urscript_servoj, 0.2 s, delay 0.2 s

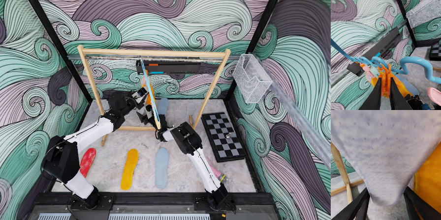R joints 35 144 86 67 -12 2, 507 101 144, 67 73 15, 74 -68 1, 63. L joints -24 97 71 24 12 34, 470 47 339, 80 -60 -2, -51 -65 -56, 16. Camera -126 -64 877, 65 1 -76, 1 -100 -1
servoj([0.6080, 2.5207, 1.4970, 1.1741, -0.2075, 0.0282]) # right
rq_move(81) # right
servoj([-0.4244, 1.6865, 1.2478, 0.4120, 0.2157, 0.5972]) # left
rq_move(210) # left

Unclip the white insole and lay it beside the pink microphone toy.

servoj([0.6353, 2.2323, 1.1635, 1.0511, -0.1262, 0.0651]) # right
rq_move(94) # right
servoj([-0.4244, 1.6865, 1.2478, 0.4121, 0.2157, 0.5961]) # left
rq_move(252) # left
